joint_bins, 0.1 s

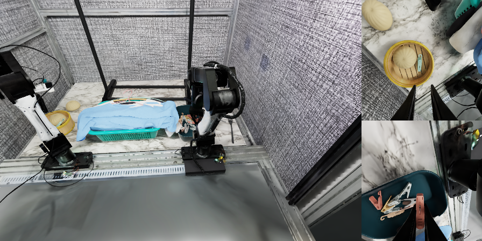R joints 5 68 45 -75 0 114, 135 -292 101, -14 -1 -99, -94 32 12, 13. L joints 45 89 74 -79 15 79, 207 449 157, 12 -25 -96, -56 -82 14, 26. Camera -496 -160 669, 75 -6 -66, -8 -100 0

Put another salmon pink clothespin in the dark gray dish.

128 128 128 128 128 128 0 128 128 128 128 128 128 73
